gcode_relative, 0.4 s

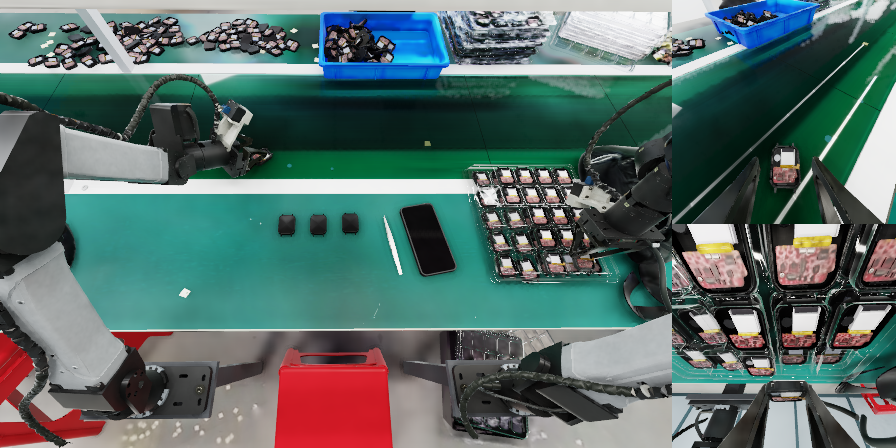R 227 -485 66, -27 3 -96, -4 -100 -2, 36. L 501 187 42, 60 -61 -52, -72 -69 -1, 54. Camera 57 -2 562, 42 -1 -91, 0 -100 1

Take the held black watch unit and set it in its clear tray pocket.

T1 G91 G1 X-1.0 Y-2.8 Z-11.4 A-0.2 B0.3 C0.1 S0.0
T2 G91 G1 X-0.4 Y0.5 Z-0.8 A-0.2 B-0.1 C0.2 S54.9
